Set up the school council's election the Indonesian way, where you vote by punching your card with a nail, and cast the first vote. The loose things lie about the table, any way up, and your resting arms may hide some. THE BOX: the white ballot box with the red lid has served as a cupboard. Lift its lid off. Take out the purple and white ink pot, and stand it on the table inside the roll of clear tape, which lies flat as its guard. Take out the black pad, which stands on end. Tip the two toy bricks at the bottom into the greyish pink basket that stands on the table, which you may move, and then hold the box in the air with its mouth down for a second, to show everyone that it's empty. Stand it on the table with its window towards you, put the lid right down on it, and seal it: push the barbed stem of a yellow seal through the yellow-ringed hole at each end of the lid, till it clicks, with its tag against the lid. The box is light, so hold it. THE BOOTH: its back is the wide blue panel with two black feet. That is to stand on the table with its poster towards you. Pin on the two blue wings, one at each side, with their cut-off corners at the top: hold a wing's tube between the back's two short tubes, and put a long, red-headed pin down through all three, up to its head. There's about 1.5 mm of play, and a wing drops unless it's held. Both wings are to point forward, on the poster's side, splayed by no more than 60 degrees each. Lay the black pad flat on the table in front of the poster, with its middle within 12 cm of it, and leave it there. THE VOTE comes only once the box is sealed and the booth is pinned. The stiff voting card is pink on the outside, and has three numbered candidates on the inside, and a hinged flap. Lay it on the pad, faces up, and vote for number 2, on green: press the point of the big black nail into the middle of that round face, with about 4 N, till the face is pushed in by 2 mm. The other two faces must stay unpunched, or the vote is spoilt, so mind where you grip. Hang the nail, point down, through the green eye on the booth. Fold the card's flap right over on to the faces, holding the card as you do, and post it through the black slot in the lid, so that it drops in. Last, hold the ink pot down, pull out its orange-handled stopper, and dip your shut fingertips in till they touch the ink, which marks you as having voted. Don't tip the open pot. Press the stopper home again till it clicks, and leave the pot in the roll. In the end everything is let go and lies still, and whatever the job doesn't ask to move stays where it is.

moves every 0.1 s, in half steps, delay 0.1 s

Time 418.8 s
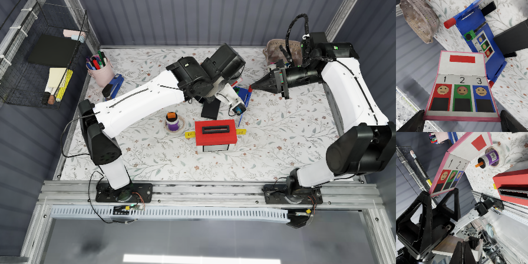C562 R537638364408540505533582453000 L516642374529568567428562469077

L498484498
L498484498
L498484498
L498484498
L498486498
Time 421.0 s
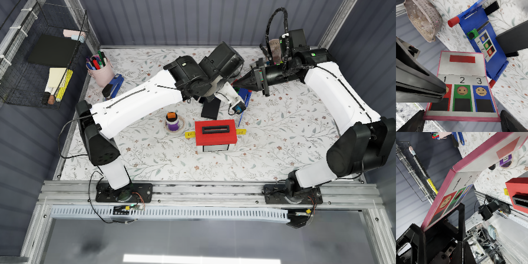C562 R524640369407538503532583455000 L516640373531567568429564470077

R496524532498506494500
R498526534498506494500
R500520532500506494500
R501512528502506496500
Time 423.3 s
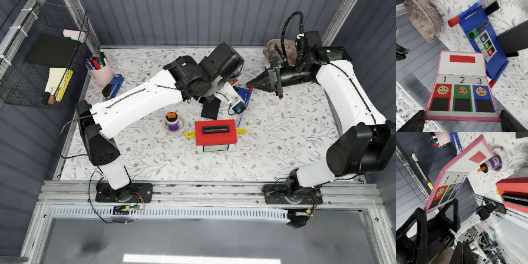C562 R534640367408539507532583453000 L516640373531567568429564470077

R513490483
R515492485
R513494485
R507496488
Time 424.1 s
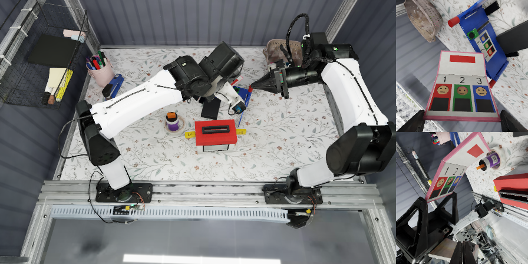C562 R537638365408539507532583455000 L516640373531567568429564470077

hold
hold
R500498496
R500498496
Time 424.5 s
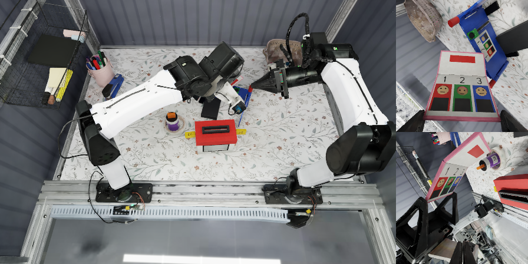C562 R537638365408539507532583455000 L516640373531567568429564470077

hold
hold
hold
hold
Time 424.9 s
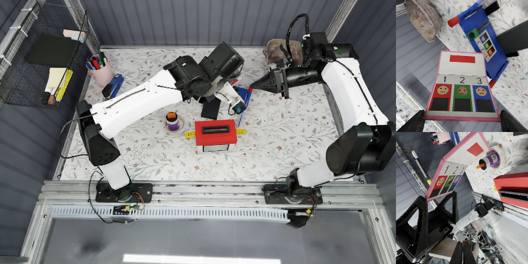C562 R537638365408539506532583455000 L516640373531567568429564470077

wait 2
R494502502
R488502505
R474506509
R463510512
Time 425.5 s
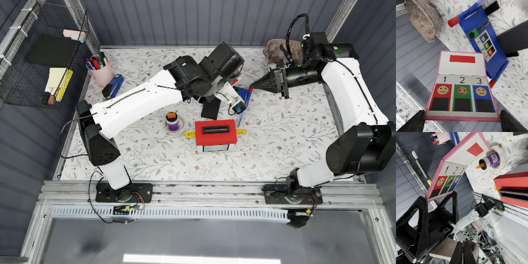C562 R537638365408539506532583454000 L516640373531567568429564470077

R453516514
R453522518
R447520525498506496500
R443520529502506496500
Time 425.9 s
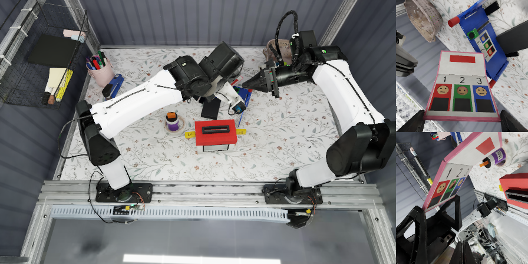C562 R530639366407538503532583454000 L516640373531567568429564470077

R457516530502506496500
R477516529502508496500
R492520534500510496500
R496526536500508494500
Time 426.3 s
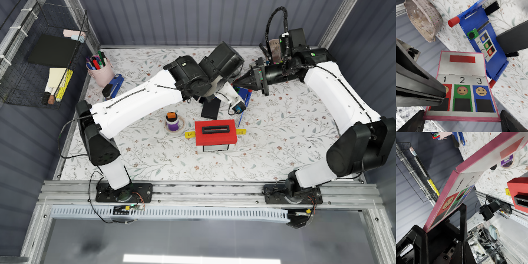C562 R524640369407537503532583454000 L516640373531567568429564470077

R498528536500506494500
R500526534502504494500
R500518534504504496500
R500510534508504496500
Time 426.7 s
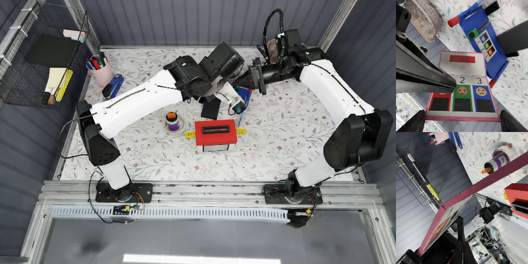C562 R523644373408538503532581450000 L516640373531567568429564470077

R499506528510504497500
R501504524510504497500
R503502518510504495500
R503504516508504496500
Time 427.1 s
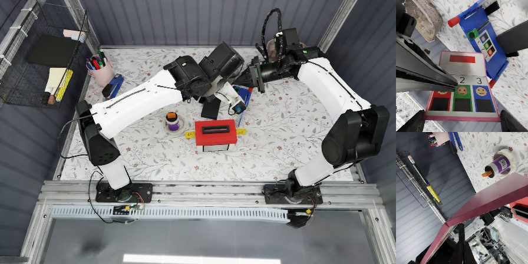C562 R522644375408538503532581451000 L516640373531567568429564470077

R505502510508504496500
R504500504508504496500
R506494494508504496500
R509490484508504496500
R510484469508504496500
R514482457506504496500
R530488456502504496500
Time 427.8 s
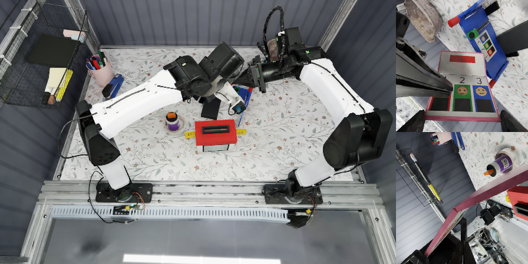C562 R523642373407538504532583453000 L516640373531567568429564470077

R542494462500504494500
R539504474498502494500
R535502474
R531492474
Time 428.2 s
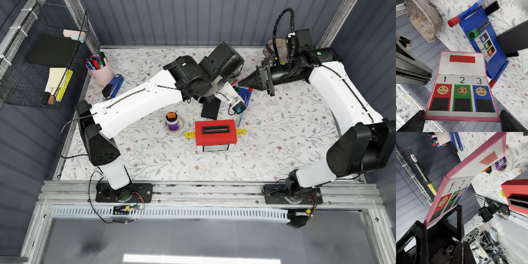C562 R529641369408539506532581452000 L516640373531567568429564470077

R531488478
R527488481
R521492483
R515494485
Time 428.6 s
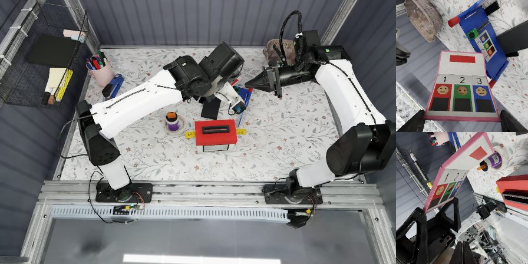C562 R533639367408540506532582452000 L516640373531567568429564470077

R513496487
R513498489
R516498491
R514498493
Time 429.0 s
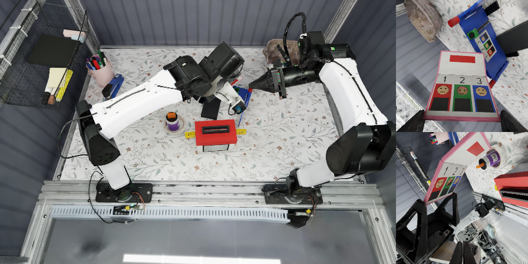C562 R536638365408540506533582453000 L516640373531567568429564470077

R508500494
R502500494
R500500496
hold
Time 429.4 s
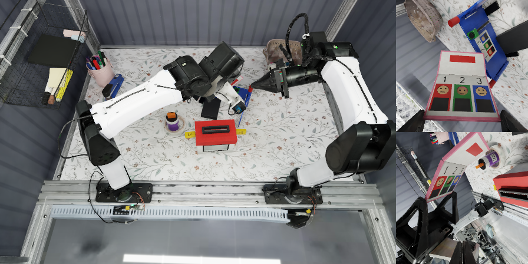C562 R537638365408540506533582454000 L516640373531567568429564470077

hold
hold
R500488502504498500500 L515496473481514479490
R502474506508496500500 L529494448460530458490
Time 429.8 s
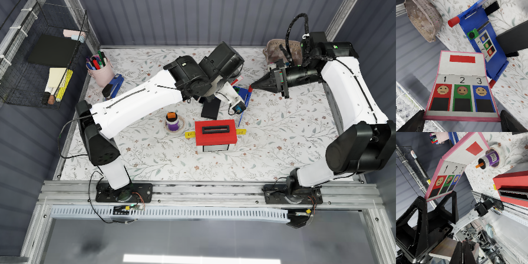C562 R537638365408540505533582454000 L516640373532567567429564469077

R505462522528490497500 L527492451464528460490
R508456534542482494500 L518490459474520471490
R513474551566472491500 L516494469487512485490
R517496563581464488500 L511504479492508492490
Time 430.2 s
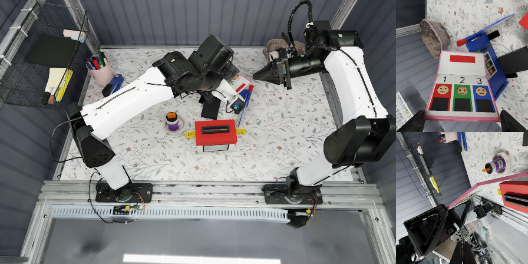C562 R538631370409540507536588469000 L518639370548569554437570466077

R519536559579464486500 L507506486494504496490
R517562551573464486500 L505506488496504496490
R512590533553470487500 L503506488
R509610522539474488500 L501506490
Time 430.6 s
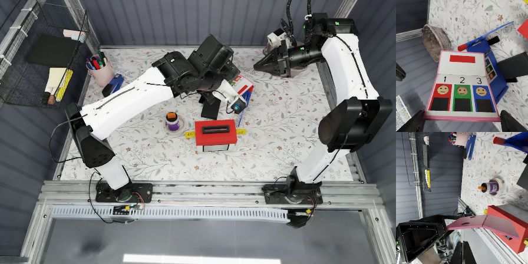C562 R540634379409541507541591508000 L519638369550569552437570466077

R509606512524482491500 L501506490
R509586510518488491500 L501504490
R506552508516492493500 L499502490
R506532504512496493500 L499504490
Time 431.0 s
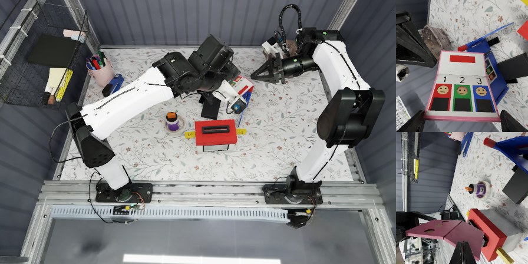C562 R541647381409542503541588522000 L519639369550569551438570466077

R504524502506498494500 L499504490
R504524498500500494500 L499504490
R504522498498500494500 L499504490
R504522496496500494500 L499504490
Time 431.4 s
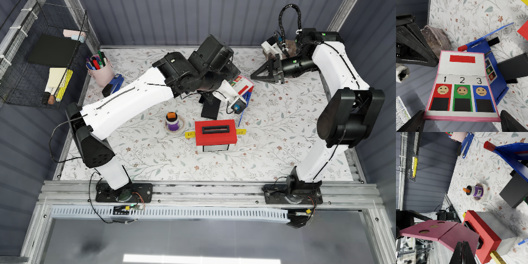C562 R541647381409542504541587527000 L519639368551569551438570466077

R504522496496500494500 L500502492
R504522496496500494500 L500496494
R504522496496500494500 L500494496
R504522496496500494500 L502496498
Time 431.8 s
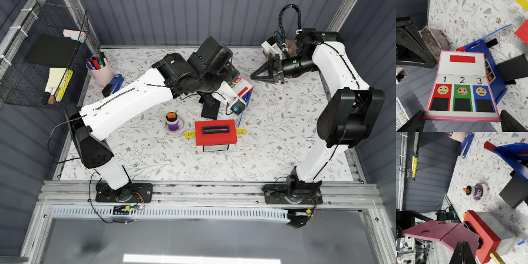C562 R541647381409542504541587528000 L519640368551570550438570466077

R504522496496500494500
R504522496496500494500
R504522496496502494500
R504522496494502494500
R504522496494502494500
R504520496494502494500
R504520496494502494500
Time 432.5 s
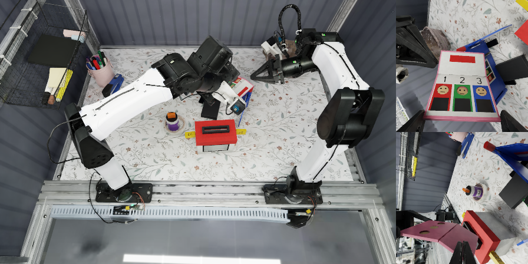C562 R541648381409542504541587528000 L519639368551570550438570466077

R504520496494502494500
R504516496496502494500
R502510498
hold
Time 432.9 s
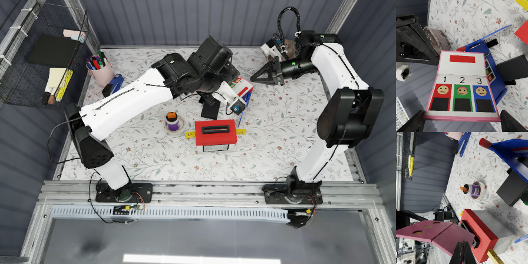C562 R541650381410544504543586526000 L519639368551570550438570466077

hold
hold
R500498496
R500496496
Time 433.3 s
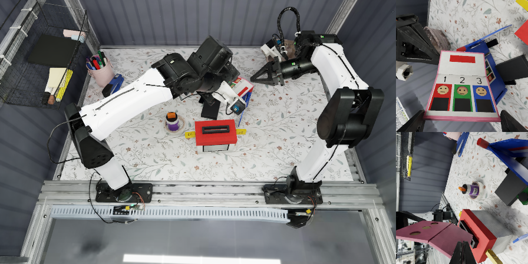C562 R541651381410544504544586526000 L519639368551570550438570466077

R500496496
R500496498
R496498498
R490500499
R478506497
R470508498
R463504488
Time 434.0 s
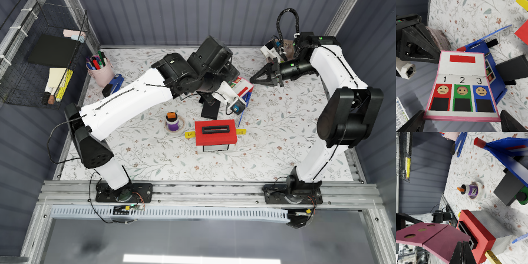C562 R540653382411545504544587524000 L519639368551570550438570466077

R465498482506498502500
R477492473506498502500
R486488465
R494484458
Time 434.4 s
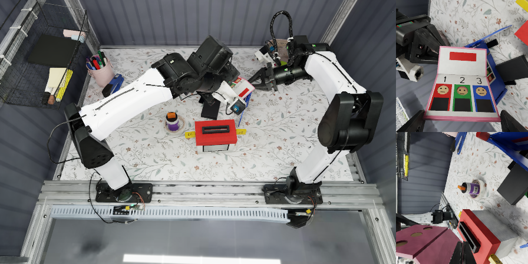C562 R536655378410544503544587524000 L519639368551570550438570466077

R498480454
R494474454
R490470456
R482466461
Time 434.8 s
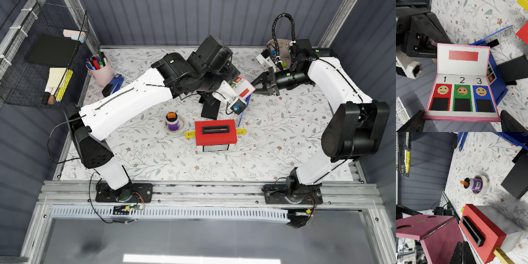C562 R536653372410544504544586525000 L519639368552569550438571466077

R474464465 L498504500
R469462474 L498504500
R467462480 L498504500
R468464494 L498504500
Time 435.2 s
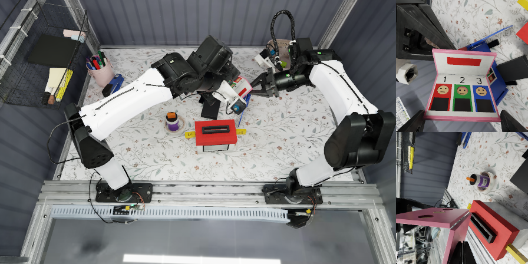C562 R533649368411545503544586525000 L519639368552569550438571466077

R466462506 L498504500
R473464515508502502500 L498504500
R479466521510502501500 L498504500
R483470523510500503500 L498504500
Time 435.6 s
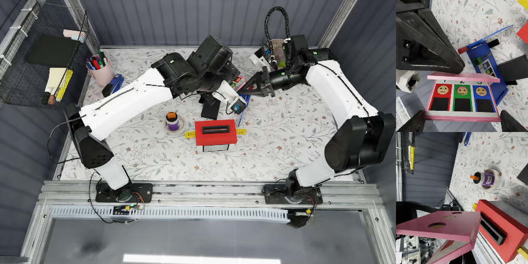C562 R529647367411545501545587521000 L519639368552569551438571466077

R485472525510500503500 L498504498
R485478525510498503500 L498504498
R487482521508498502500 L498506498
R489484519508498502500 L498506498
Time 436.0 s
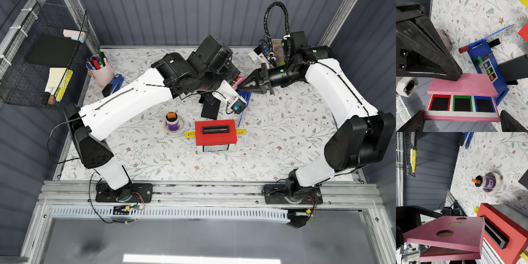C562 R528645369411545503544587522000 L519639368552569551439571466077

R491484514508498502500 L498506496
R491486512508498502500 L498506496
R491486512508498502500 L498506498
R491486512508498502500 L498506498
R491486512510498501500 L498506498
R491486512510498501500 L498506496
R491486512510498501500 L498506496
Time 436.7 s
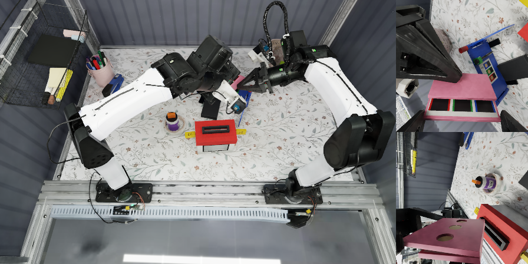C562 R528645369411545503544587521000 L519638368552569551439571466077

R493486510508498502500 L498506496
R493486510508498502500 L498506496
R493486510508498502500 L498506496
R493486510508498502500 L498506498
R493486510508498502500 L498506498
R493486510508498502500 L498504498
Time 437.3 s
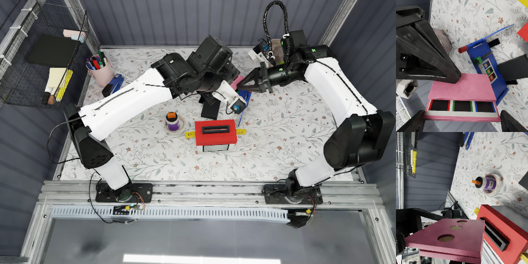C562 R528645370411545503544587522000 L519639368552569551439571466077

R493488510508498502500 L500504498
R494490508506498502500 L500504498
R496494506 L500506498
R498496506 L502506496
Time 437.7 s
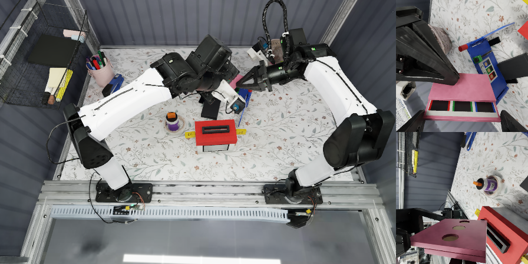C562 R527644370411545503544587524000 L518638369551569552439571466077

R498496504 L502506496
R498496504 L502506496
R498496504 L502506496
R498496504 L502506496
R498496504 L502506496
R498496504 L502506496
R498496504 L502506496
R500496504 L502506496
R500496502 L504506494
R500496502 L504506494
L504506494
R504498498 L504506494
R508498494 L504506494
R517500485 L504506494
R525502475 L504506494
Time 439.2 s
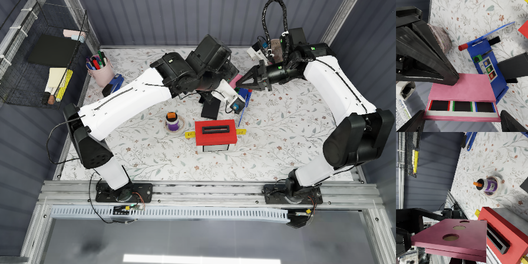C562 R527644371410544503544587524000 L518638369551569552439571466077

R547498470 L504506494
R566496465 L502506494
R576494468500498500500 L498508494498502508490
R573486472502492498500 L494508496501502510490
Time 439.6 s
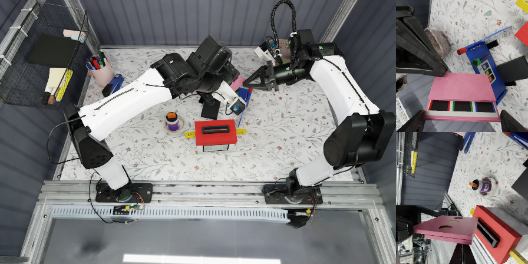C562 R534644371411545506545585527000 L519639367552570549438570466077

R555486513524478491500 L483522479499512526490
R543492550541468482500 L476534463498522542490
R520508583563456471500 L457548436495538562490
R507524600576450462500 L440562417490550581490
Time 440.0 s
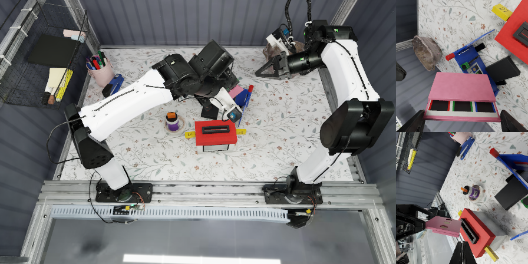C562 R543640380413549509547575547000 L517643362547577543428562469077

R485548595580446456500 L434566425488548579490
R464568588578444454500 L435566441490542575490
R446590575572444456500 L450558471491528557490
R436598575572444456500 L470550492494518542490
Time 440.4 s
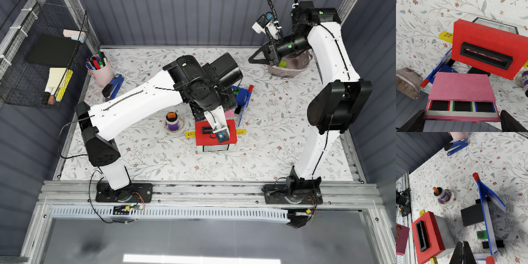C562 R539645397421560511540537584000 L511651350528592528407533485077

R425602566568448460500 L482536507499508528490
R419598562568450462500 L491524510501504520490
R436578545555462471500 L493512512503504514490
R456568532541472476500 L493508512505502510490
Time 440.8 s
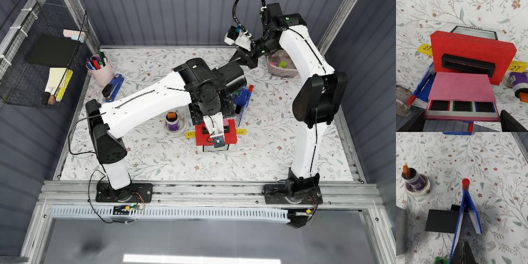C562 R524658407429569514517498599000 L509656348518596523403521488077

R487554519519486483500 L493504512505502510490
R502542508507494488500 L493504512504502508490
R512536499498500492500 L493504512504502508490
R514534491492500492500 L493504512504502508490
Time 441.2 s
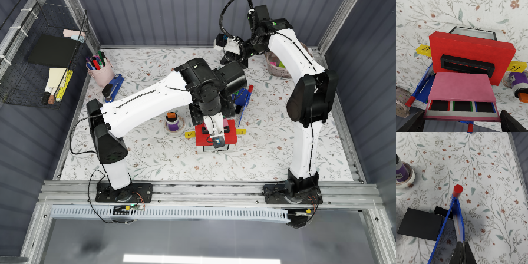C562 R519662411431570519507481598000 L509656348518596523403521488077

R513534487490502493500 L493504512504502508490
R513532485488502493500 L493504512504502508490
R513532485488502495500 L493504512504500508490
R511532483488502495500 L495502512504500506490
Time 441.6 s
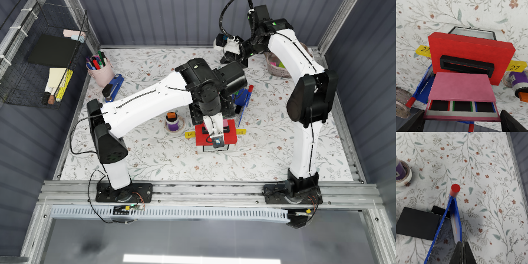C562 R519663412432570520507479597000 L509657348517596523402520490077

R511532483488502495500 L496500508504498504490
R511532483486502495500 L496498508
R513528483488502495500 L496498506
R513528483488502495500 L496498506
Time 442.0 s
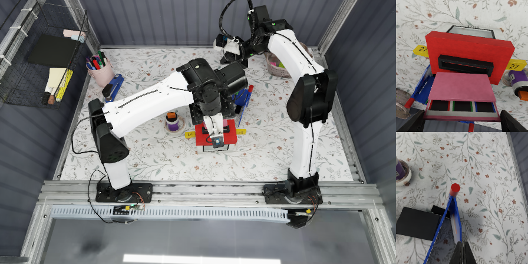C562 R519663412432570520507479597000 L509657349516596523402518490077

R513528483488502495500 L496498506
R513528483486502495500 L496498506
R513528481486502495500 L496498506
R511526483488500495500 L496498506
R511526483488500495500
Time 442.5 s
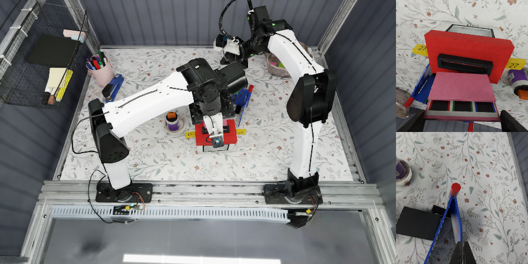C562 R519663412432570520507479598000 L509657349515596524402518490077

R511526483488500495500
R511524483488502495500
R509524484488502495500
R507522486488502497500
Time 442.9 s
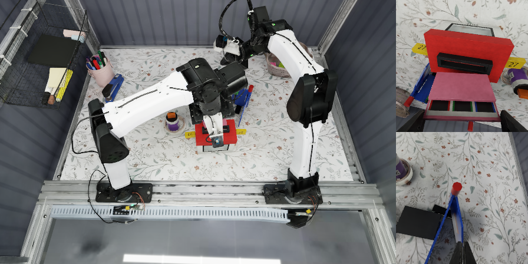C562 R519664411432571519507480598000 L509657349515596524402518490077

R507518488490502497500
R507518490490502497500
R507516490492500496500
R507516490492500496500
R507516490492502496500
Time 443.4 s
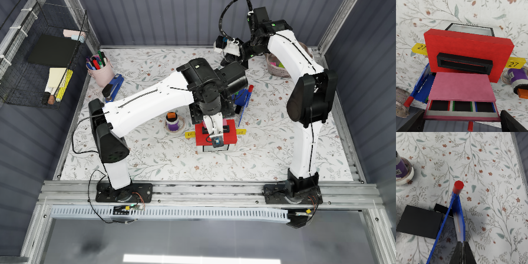C562 R520664411432571519507481598000 L509657349515596524402518490077

R505516490492502498500
R508516492492502498500
R506514492492502498500
R506510494494500498500
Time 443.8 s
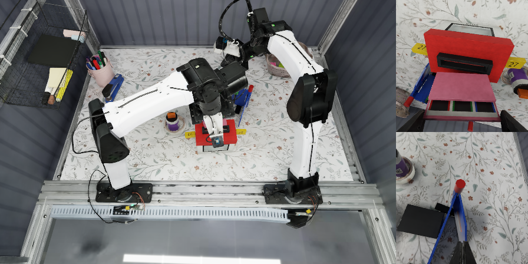C562 R520665411433572518507482598000 L509657349515596524402518490077

R504510492494500498500
R506510494494502498500 L502502500
R504510492494502498500 L502506500498500502490
R506510494494502498500 L504512502498500504490
R506510494494500498500 L504518504496500506490
R506510494494502498500 L504522504496500506490
R506510494494500498500 L504524502496500508490
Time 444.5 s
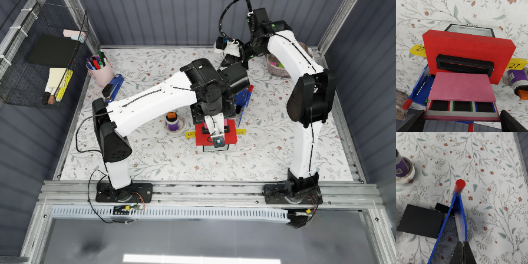C562 R520665411433572518507482598000 L510659349513596524402516490077

R506510492494502498500 L504522502496500508490
R506510494494502498500 L504522502496500506490
R504510492494500498500 L502516502
R506510494494500498500 L500516500496500504490
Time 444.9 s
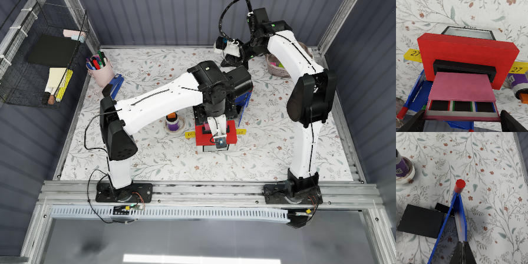C562 R520665411433572518507482598000 L511662350509597522401512490077

R506510494494502498500 L500518500496500506490
R504510492494502498500 L502520500496500506490
R504510492494500498500 L502516502
R506510494494500498500 L502510500
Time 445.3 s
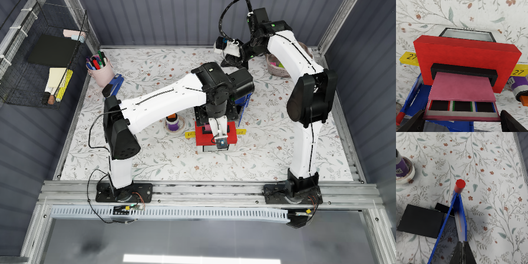C562 R520665411433572518507482598000 L511665350507598521401509490077

R506510494494502498500 L500504500
R506510494494502498500
R506510494494502498500 L498504500
R506510494494502498500 L498504500
R504510492494500498500 L498504500
R506510492494500498500 L498504500
R506510494494502498500 L498504500
R506510494494502498500 L498504500
R504510492494502498500
R504510492494500498500
